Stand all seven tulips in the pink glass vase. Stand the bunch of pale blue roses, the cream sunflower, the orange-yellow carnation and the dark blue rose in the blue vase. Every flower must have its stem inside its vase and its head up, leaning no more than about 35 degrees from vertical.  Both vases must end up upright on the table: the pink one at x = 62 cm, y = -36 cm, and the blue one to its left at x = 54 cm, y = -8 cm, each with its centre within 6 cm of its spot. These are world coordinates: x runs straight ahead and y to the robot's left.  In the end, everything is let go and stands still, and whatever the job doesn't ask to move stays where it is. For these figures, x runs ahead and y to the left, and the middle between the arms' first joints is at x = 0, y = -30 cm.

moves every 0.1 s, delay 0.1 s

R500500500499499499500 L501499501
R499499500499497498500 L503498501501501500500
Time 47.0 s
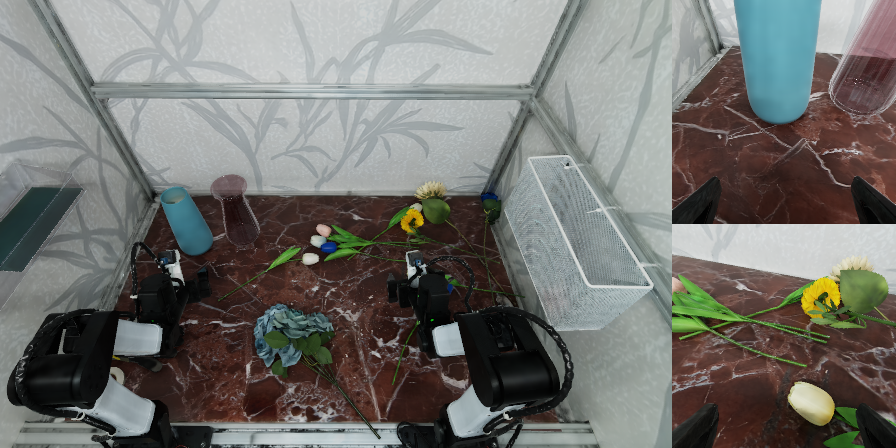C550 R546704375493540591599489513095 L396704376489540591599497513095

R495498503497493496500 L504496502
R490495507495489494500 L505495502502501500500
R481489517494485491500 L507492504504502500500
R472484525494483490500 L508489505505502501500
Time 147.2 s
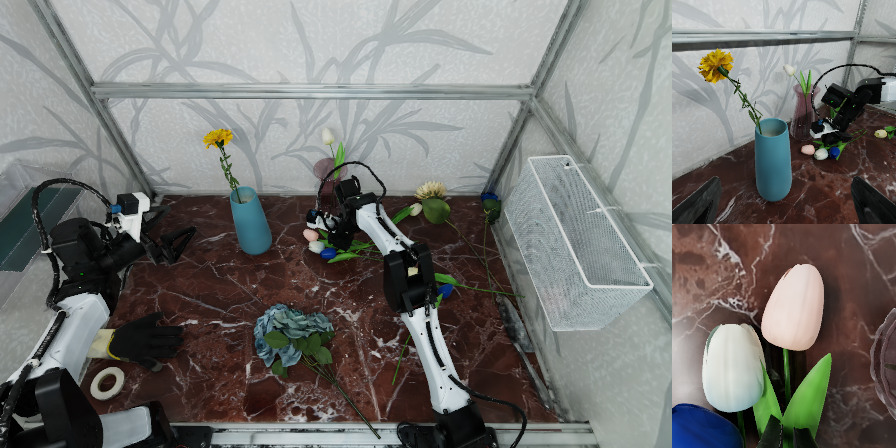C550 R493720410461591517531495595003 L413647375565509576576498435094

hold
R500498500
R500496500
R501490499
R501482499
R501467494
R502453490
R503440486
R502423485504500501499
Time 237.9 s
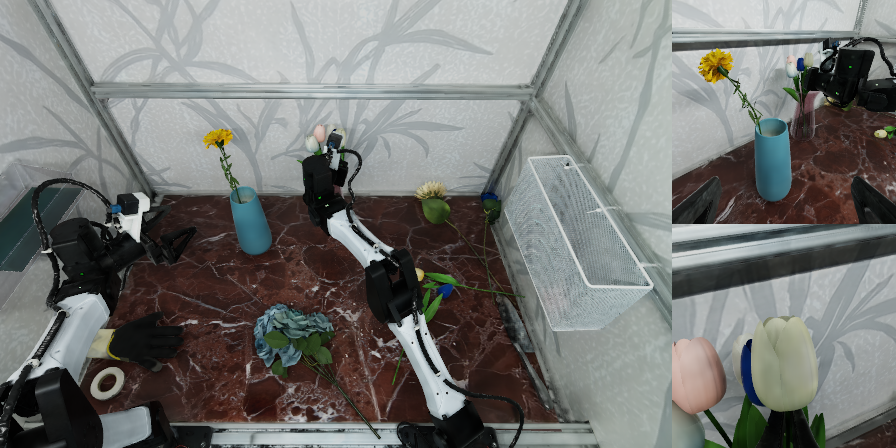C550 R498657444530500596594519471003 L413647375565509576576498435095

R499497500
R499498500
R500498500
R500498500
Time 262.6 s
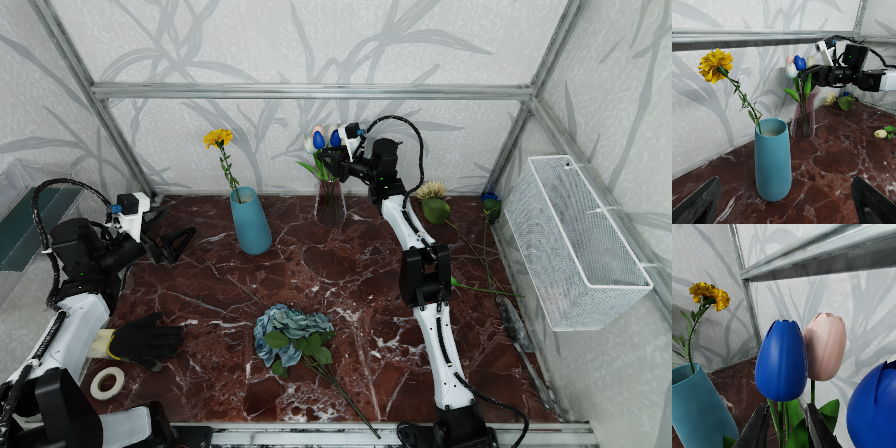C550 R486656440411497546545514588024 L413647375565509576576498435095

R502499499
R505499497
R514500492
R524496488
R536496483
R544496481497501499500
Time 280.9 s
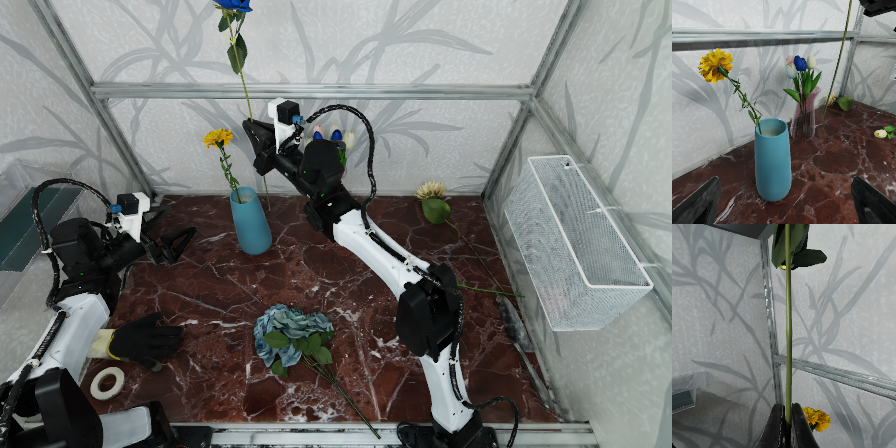C550 R451600398428461557559509581003 L413647375565509575576498435095

R484487495512494508498
R487488493511495506498
R490484490511495506498
R491479489512496507498
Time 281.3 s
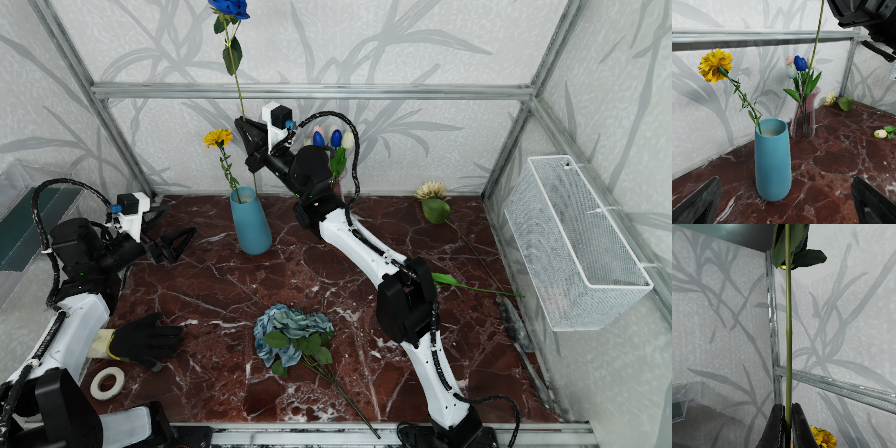C550 R447603402429454553557507582003 L413647375565509575576498435095

R490485490511496506498
R489491491509496504498
R489494492508496503498
R489494492507496503498
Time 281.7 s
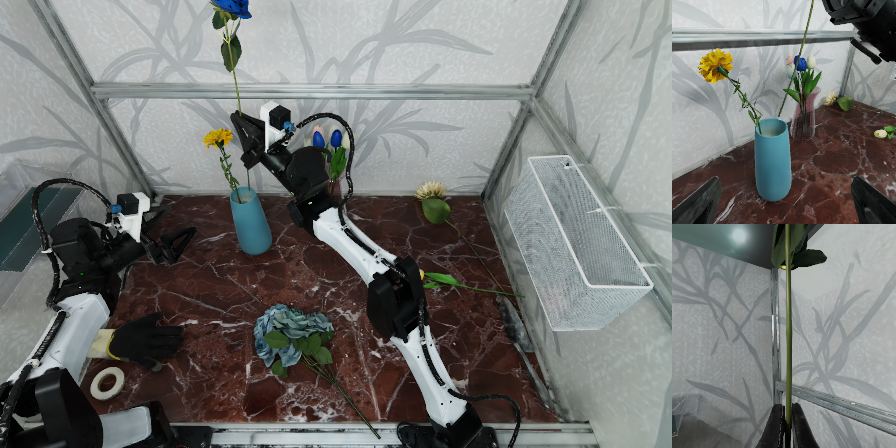C550 R445602403431447550556504583003 L413647375565509575576498435095

R490493492507496503498
R491492490506496502498
R493492489505496501498
R494492488504496500498
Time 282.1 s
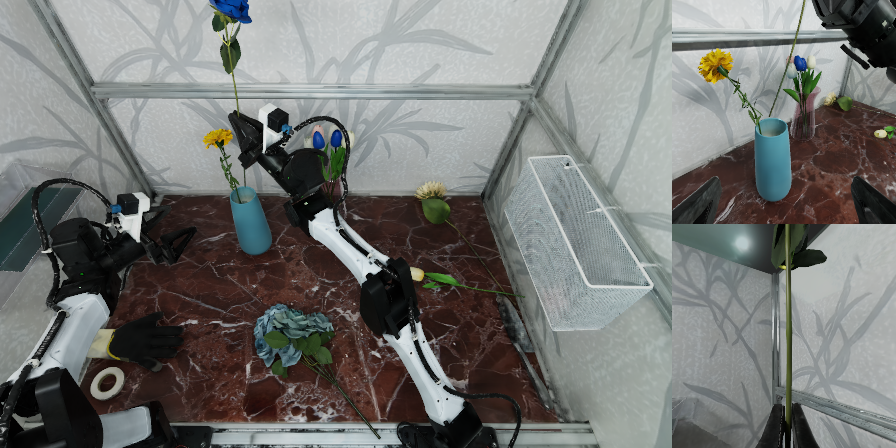C550 R444603404433444548556503583003 L413647375565509575576498435095

R494491487504496500498
R494491487504496500498
R494491487504496500498
R495493489503497500498
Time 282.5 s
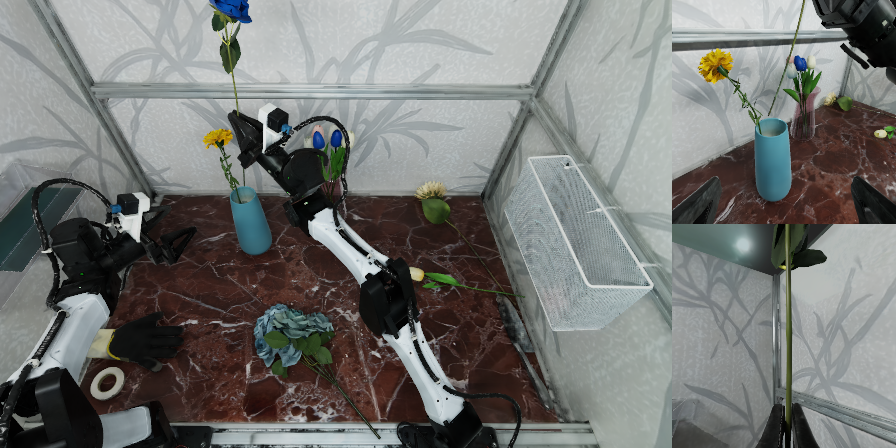C550 R443601403432442546555502584003 L413647375565509575576498435095

R496497493
R498501498
R500501500
hold
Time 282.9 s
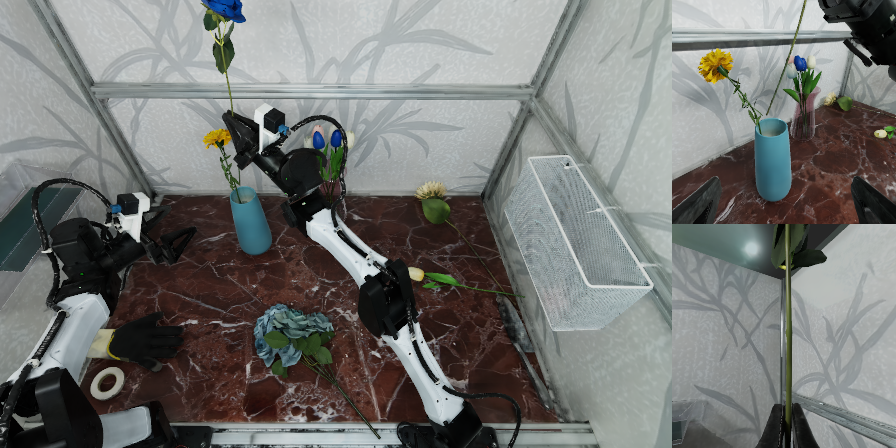C550 R442600401431442543553501585003 L413647375565509575576498435095

R501501502
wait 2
R501501502
R501501502
R501501502
hold
R502502499499499500509
R504503498499497500500
R501511501496496498500
R499507499496495498500
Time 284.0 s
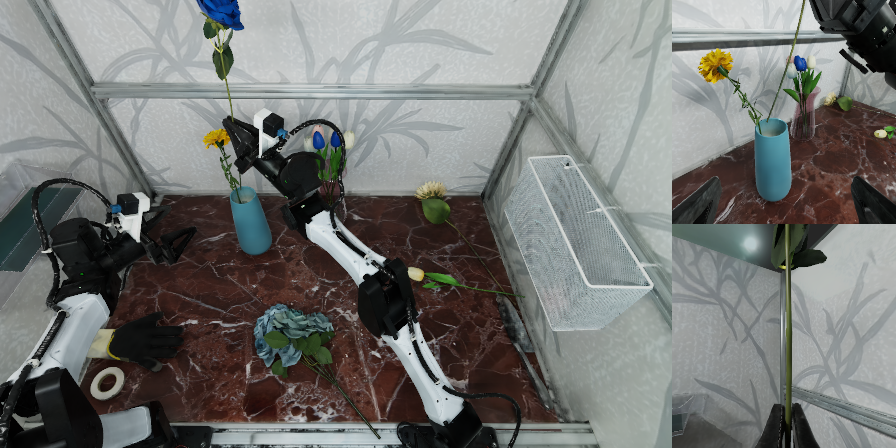C550 R440607403429446545552503586004 L413647375565509575576498435095

R497506501496496497500
R493510506495497495500
R493511508495498495500
R491521512494499494500
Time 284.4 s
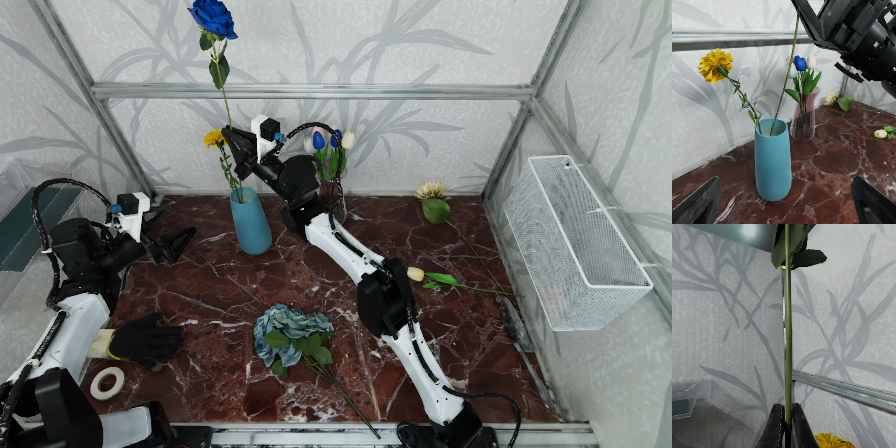C550 R438610403426450545549505587004 L413647375565509575576498435095

R488535516492500493500
R488537516492500493500
R487542516492500491500
R489542514493500490500
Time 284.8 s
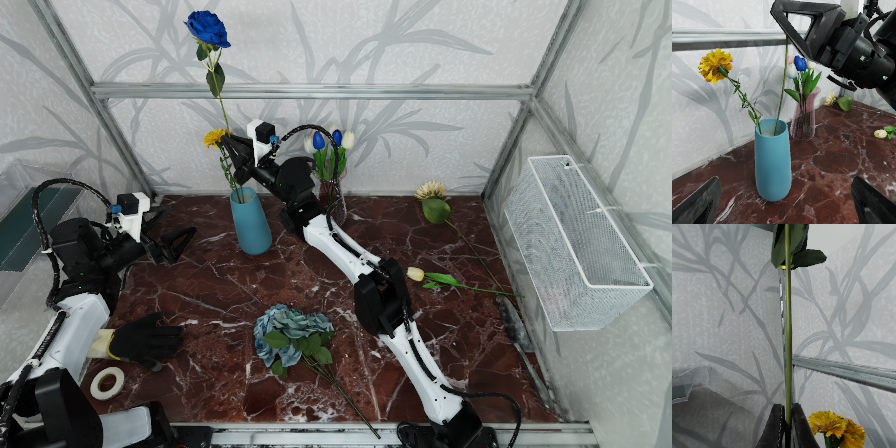C550 R434622408423459549550509586004 L413647375565509575576498435095

R492532510495500491500
R492535507495499488500
R492542508493499484500
R493541507493499484500
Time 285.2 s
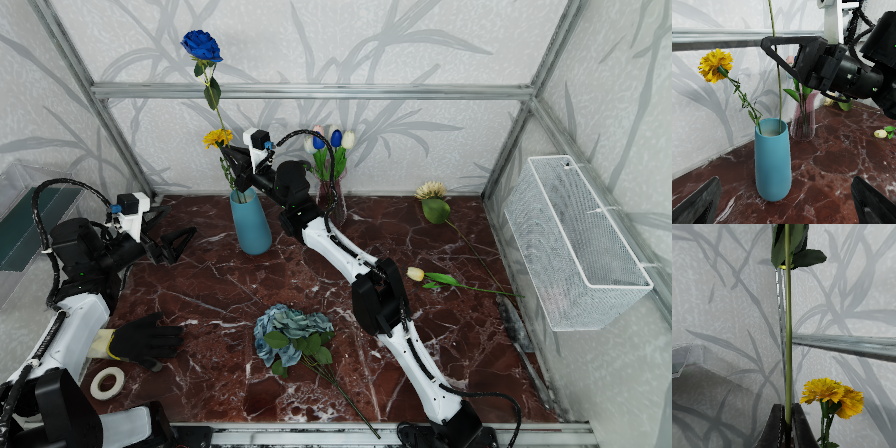C550 R432631410419470551551509586004 L413647375565509575576498435095

R493545507492499482500
R494544507493499481500
R495537505494499484500
R496535505495499485500
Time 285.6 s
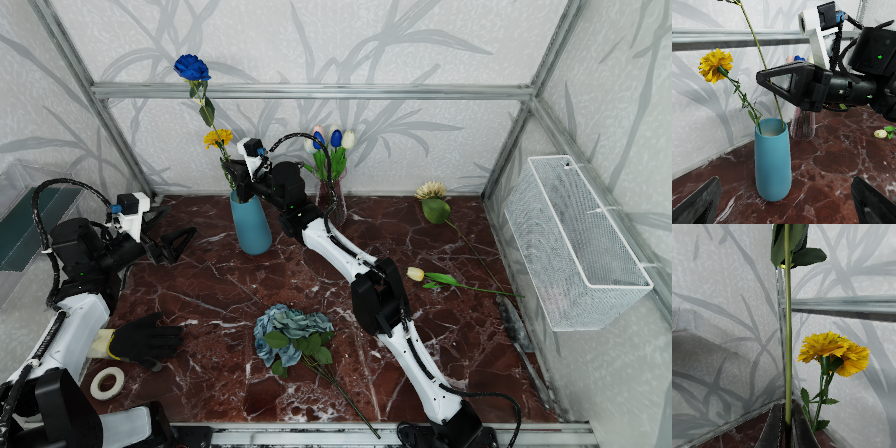C550 R430643411415488552551508585004 L413647375565509575576498435095

R496532505495500486500
R497530505496500487500
R497528505496500489500
R498523504497499491500
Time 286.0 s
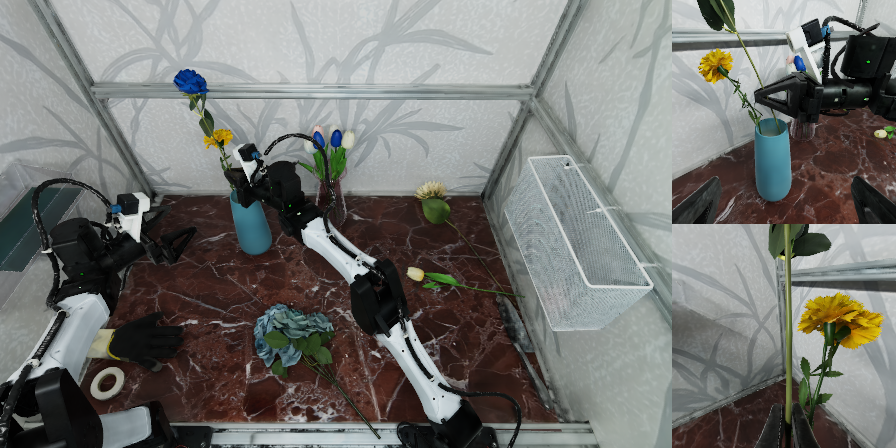C550 R428650412415500552552506585004 L413647375565509575576498435095

R499520503498499493500
R500517501499499495500
R500514501500499497500
R501514501
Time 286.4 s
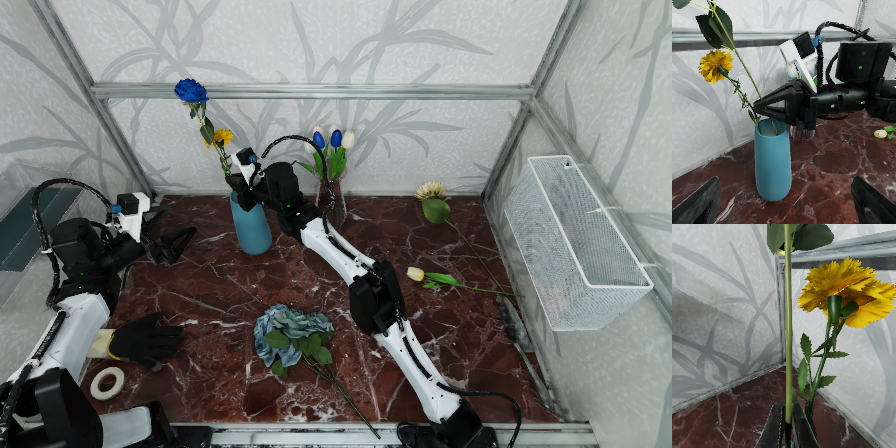C550 R428656413415506552552506585004 L413647375565509575576498435095

R501510501
R501508500
hold
R502496500
